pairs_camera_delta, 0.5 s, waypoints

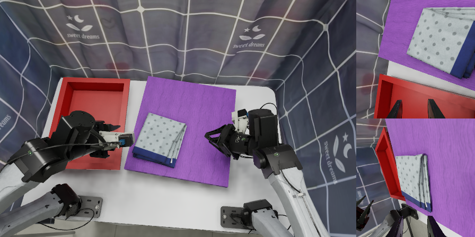R 102 62 756, -71 -8 70, 53 59 60, 30. L -185 42 732, 47 -19 86, 9 98 17, 30. Camera 920, 2 -40 -91

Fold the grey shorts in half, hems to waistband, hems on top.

done
